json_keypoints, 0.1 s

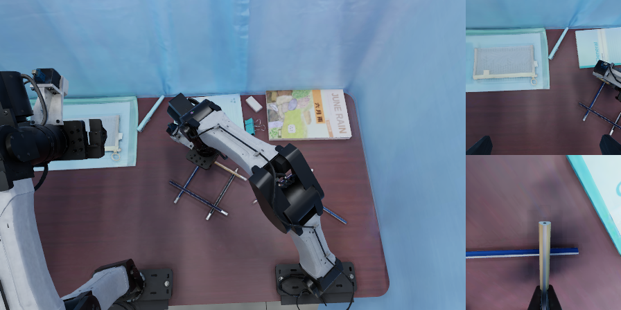R 322 34 41, 3 -1 -100, 84 -54 3, 6. L 273 268 313, 50 -1 -87, -1 -100 1, 95. Camera 15 -13 867, 35 -2 -93, -4 -100 1
{"right": {"points": [318.6, 34.9, 160.8, 310.8, 40.6, 40.5, 332.5, 26.5, 41.2]}, "left": {"points": [213.6, 269.2, 417.5, 273.1, 210.2, 314.2, 273.7, 324.8, 312.7]}}

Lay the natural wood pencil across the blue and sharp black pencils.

{"right": {"points": [316.8, 37.7, 155.0, 308.6, 42.8, 35.0, 325.5, 32.1, 35.1]}, "left": {"points": [213.5, 269.2, 417.5, 273.0, 210.2, 314.3, 273.7, 324.8, 312.8]}}
